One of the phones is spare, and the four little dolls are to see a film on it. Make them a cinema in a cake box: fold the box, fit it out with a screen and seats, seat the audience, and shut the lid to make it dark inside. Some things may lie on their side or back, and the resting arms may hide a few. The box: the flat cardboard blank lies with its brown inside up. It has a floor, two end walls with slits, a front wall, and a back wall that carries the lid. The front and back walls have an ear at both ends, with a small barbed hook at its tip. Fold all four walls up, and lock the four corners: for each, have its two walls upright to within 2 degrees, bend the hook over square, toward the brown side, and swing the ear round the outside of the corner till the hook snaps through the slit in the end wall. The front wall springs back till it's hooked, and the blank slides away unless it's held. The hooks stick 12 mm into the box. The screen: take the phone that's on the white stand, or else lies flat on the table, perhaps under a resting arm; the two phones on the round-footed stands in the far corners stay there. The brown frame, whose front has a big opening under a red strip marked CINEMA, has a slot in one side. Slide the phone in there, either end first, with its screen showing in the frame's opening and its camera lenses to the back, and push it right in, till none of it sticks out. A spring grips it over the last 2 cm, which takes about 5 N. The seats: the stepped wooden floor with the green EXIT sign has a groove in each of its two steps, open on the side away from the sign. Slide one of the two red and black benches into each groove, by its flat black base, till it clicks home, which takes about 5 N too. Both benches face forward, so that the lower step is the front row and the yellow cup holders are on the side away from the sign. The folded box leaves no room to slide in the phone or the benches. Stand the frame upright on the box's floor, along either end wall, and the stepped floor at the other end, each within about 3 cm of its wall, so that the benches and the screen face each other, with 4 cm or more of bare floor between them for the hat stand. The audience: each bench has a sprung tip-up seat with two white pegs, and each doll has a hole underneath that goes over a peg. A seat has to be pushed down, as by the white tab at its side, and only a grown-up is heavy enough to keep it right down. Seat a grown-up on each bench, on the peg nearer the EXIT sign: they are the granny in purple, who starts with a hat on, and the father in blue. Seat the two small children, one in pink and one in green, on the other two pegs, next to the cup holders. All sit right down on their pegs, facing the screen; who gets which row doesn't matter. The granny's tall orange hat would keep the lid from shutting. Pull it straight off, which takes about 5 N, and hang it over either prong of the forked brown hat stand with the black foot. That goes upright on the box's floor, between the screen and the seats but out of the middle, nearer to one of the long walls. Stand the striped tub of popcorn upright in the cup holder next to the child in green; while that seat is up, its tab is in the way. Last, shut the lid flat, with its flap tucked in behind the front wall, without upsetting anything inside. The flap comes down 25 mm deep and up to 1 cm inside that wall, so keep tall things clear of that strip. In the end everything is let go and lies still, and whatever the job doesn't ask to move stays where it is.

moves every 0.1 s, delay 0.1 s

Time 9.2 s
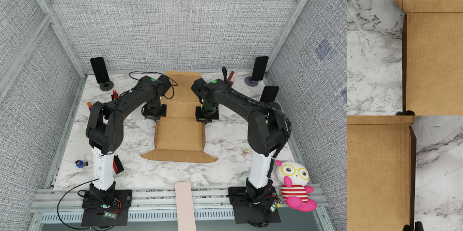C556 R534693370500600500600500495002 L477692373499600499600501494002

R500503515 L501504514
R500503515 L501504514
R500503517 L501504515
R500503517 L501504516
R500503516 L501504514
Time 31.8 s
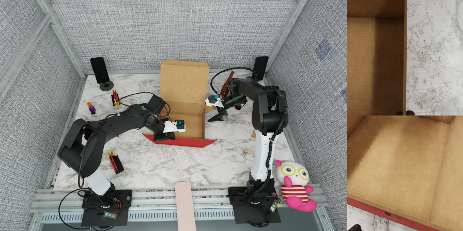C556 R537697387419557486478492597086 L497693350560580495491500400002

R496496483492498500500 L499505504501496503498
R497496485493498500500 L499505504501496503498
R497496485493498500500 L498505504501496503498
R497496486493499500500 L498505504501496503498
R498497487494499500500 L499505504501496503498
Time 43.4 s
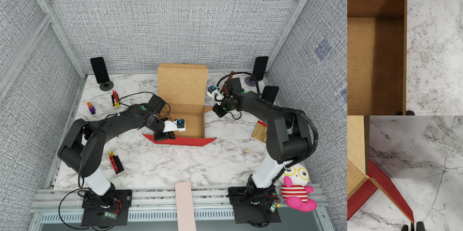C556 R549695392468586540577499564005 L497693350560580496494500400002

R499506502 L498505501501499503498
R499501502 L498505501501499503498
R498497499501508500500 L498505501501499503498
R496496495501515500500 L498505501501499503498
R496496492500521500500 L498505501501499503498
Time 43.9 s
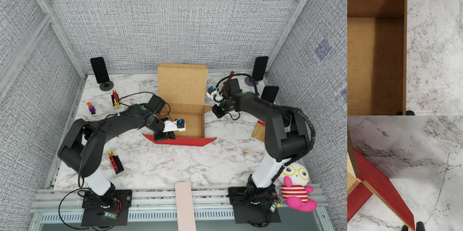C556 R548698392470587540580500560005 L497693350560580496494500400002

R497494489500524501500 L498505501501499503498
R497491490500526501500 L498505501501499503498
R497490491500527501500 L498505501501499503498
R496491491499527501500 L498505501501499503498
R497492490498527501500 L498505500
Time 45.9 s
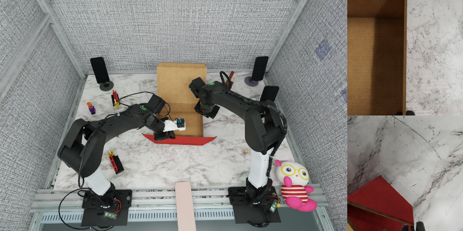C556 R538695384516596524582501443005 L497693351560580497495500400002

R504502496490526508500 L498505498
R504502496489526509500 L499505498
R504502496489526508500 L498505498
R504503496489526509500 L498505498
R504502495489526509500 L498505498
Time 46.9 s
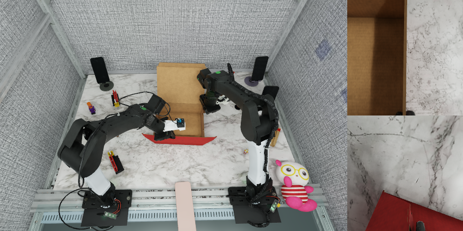C556 R538695388500600505534505406005 L497693351560580497495500400002

R505501492494503500500 L498505498
R505501492495502499508 L498505498
R505501492495501499508 L498505498
R505501493495501499505 L498505498
R505500495497500499500 L498505498
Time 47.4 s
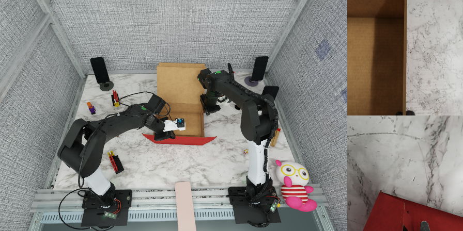C556 R538696387499600502530502405011 L497693351560580497495500400002

R504499497 L498505498
R502499498 L498505498
R501489498 L498505498
R501480499 L498505498
R500472500 L498505498
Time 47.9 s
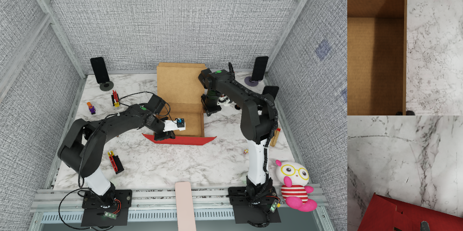C556 R539695387500600500530500405011 L497693351560580497495500400002

R501470500 L498505498
R502471497 L498505498
R503472495 L498505498
R503482495 L498505498
R503491496 L498505498
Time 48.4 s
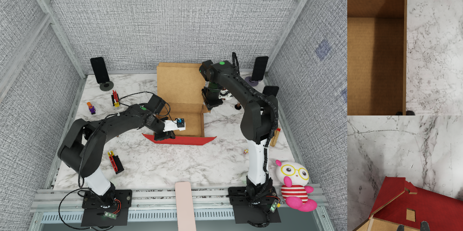C556 R538683388499600502530502405011 L497693351560580497495500400002

R503499496 L498505498
R502500498 L498505498
L498505498
L498505498
L498505498
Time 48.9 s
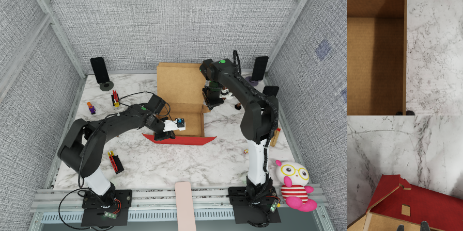C556 R539682386500600500530500405011 L497693351560580497495500400002

L499505498
L498505498
L498505498
L498505498
L498505498
L498505498
R501501501500492500500 L498505498
R502501501500484500500 L498505498
R502502502501478499500 L498505498
R502503501501475499500 L498505498
R502504501501473499500 L498505498
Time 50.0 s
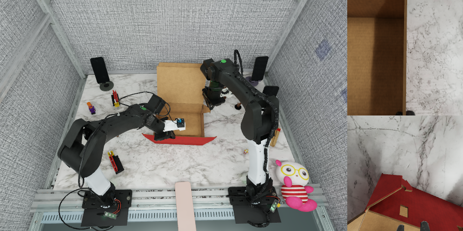C556 R540682387500600500543501410011 L497693351560580497495500400002

R503504501501472499500 L498505498
R503503502501472500500 L498505498
R503502503501472500500 L498505498
R502502502501471500500 L499505498
R502503502501471500500 L498505498
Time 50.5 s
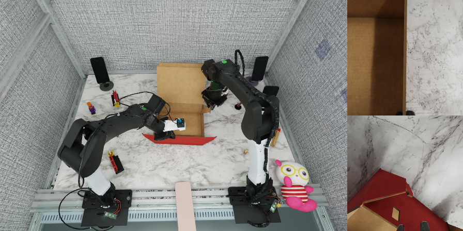C556 R541683387500600500572500431011 L497693351560580497495500400002

R501504501501471500500 L498505498
R502504501501471500500 L498505498
R501504501501471500500 L498505498
R501503502502471500500 L498505498
R500501502502479500500 L498505498
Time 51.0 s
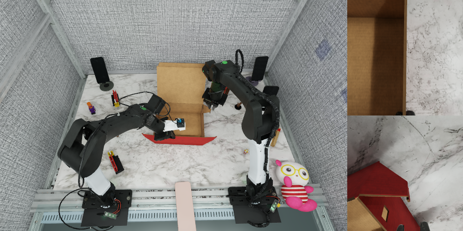C556 R542685386500600499590500457011 L497693351560580497495500400002

R500500502502487500500 L498505498
R500498502502494500500 L498505498
R500498501501497500500 L498505498
L498505498
R499498501 L498505498
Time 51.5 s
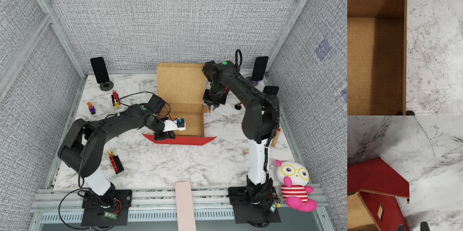C556 R543685386500600499595499470012 L497693351560580497495500400002

R499498502 L498505498
R500498502 L498505498
R499498501 L498505498
L498505498
L498505498
L498505498
L498505498
R499508501 L498505498
R498518501 L498505498
R498528500 L498505498
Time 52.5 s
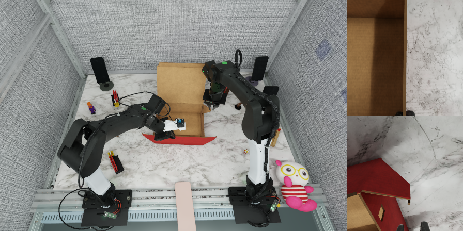C556 R543687387500600500596500471012 L497693351560580497495500400002

R498532499 L498505498
R497525500 L499505498
R497518502 L498505498
R497510502 L498505498
R498506501 L498505498
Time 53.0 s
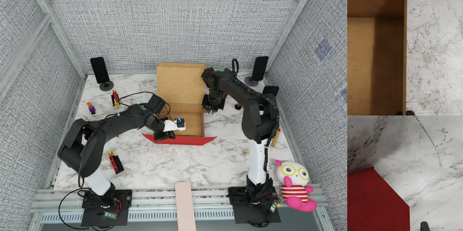C556 R543695387500600500596500471012 L497693351560580497495500400002

R499505499500500500496 L498505498
R499505497499500500495 L498505498
R499505497 L498505498
R500505496 L498505498
R500504497 L498505498
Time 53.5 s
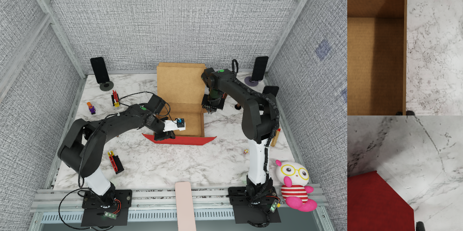C556 R543696387500600501596500471004 L497693351560580497495500400002

R500503497 L498505498
R499501498 L498505498
R497501499500507500500 L498505498
R495500499500514500500 L498505498
R495500499500520500500 L498505498
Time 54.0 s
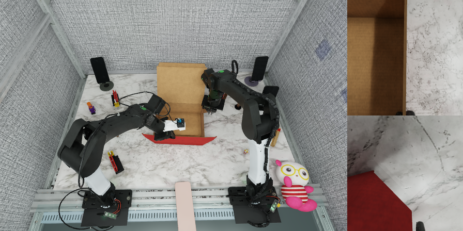C556 R543696387500600500595500468004 L497693351560580497495500400002

R495500499500523501500 L498505498
R496500500500524501500 L498505498
R496500500499525501500 L499505498
R496500500499525501500 L498505498
R495500500500526501500 L498505498
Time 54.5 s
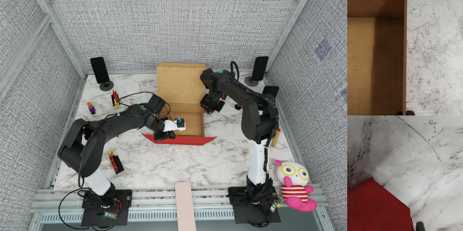C556 R541697387500600501583500444004 L497693351560580497495500400002

R495500501500526501500 L498505498
R495500501499526500500 L498505498
R495499500499526500500 L498505498
R496499500499526500500 L498505498
R497499501499526500500 L498505498
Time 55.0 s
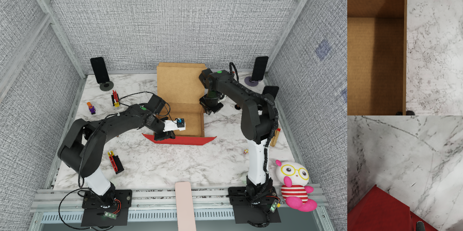C556 R540696387500600502563502422004 L497693351560580497495500400002

R497498501498527500500 L498505498
R498498502498527500500 L498505498
R498498502498527500500 L498505498
R499499501498520500500 L498505498
R500499500498513499500 L498505498
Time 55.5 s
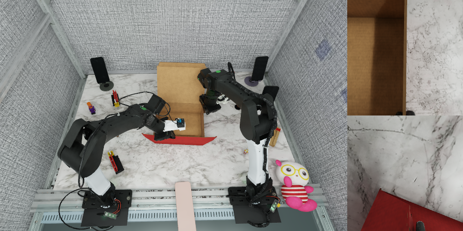C556 R538696388499600502539502408004 L497693351560580497495500400002

R500500500498508499500 L498505498
R501500500498506499500 L498505498
R501500500498505499509 L498505498
R501500500498504499509 L498505498
R501500500498502499505 L498505498
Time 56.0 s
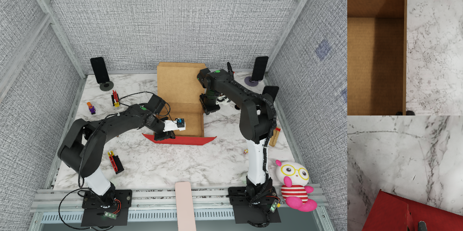C556 R538695388500600501530501405012 L497693351560580497495500400002

R500502501 L498505498
R501503500 L498505498
R500503500 L498505498
R500493500 L498505498
R501484500 L498505498
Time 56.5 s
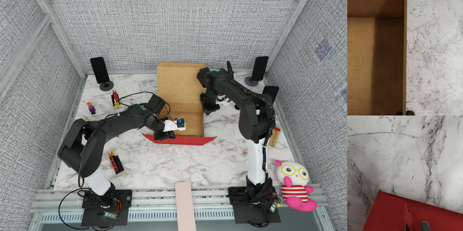C556 R538695388500600500529500404012 L497693351560580497495500400002

R501475500 L498505498
R502471498 L498505498
R504470496 L498505498
R505472494 L498505498
R505481493 L498505498
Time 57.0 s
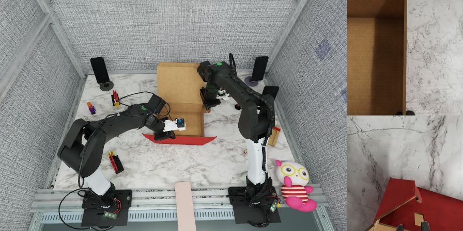C556 R537684390499600503529503404012 L497693351560580497495500400002

R505491492497500499500 L498505498
R505499492497500499500 L498505498
R504500495 L498505498
R503500496 L498505498
R503500496 L498505498
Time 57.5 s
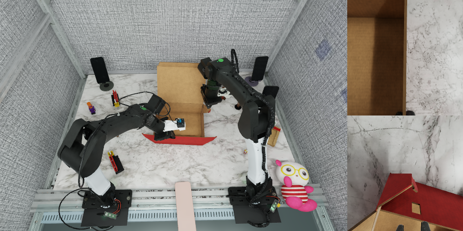C556 R537682389500600502529502404012 L497693351560580497495500400002

R503500496 L498505498
R502500496 L498505498
R501499497 L498505498
R500497498 L498505498
R500496499 L498505498
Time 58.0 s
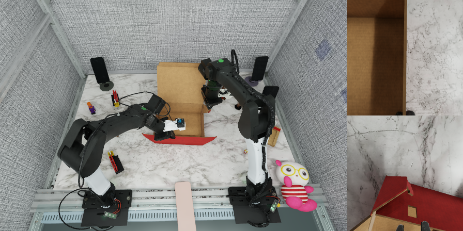C556 R538683388500600500529500404012 L497693351560580497495500400002

R500497500 L498505498
R500497500 L498505498
R500496500 L498505498
R500496500 L498505498
R500497500 L498505498
R500497500 L498505498
R500497500 L498505498
R499498500 L498505498
L498505498
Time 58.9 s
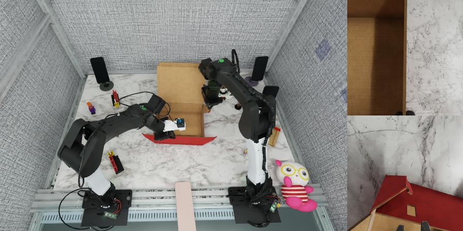C556 R538682388500600500529500404012 L497693351560580497495500400002

L498505498
L498505498
R499500502503493501540 L498505498
R499500504506485503540 L498505498
R498498507510480504522 L498505498
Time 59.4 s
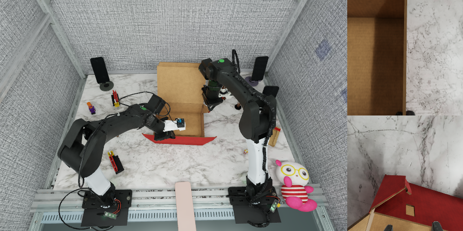C556 R539683387500600500532500405041 L497693351560580497495500400002

R495496512513477505500 L498505498
R493496515515475505500 L498505498
R492498516515474504500 L498505498
R492499516516474504500 L498505498
R492498517517474503500 L498505498
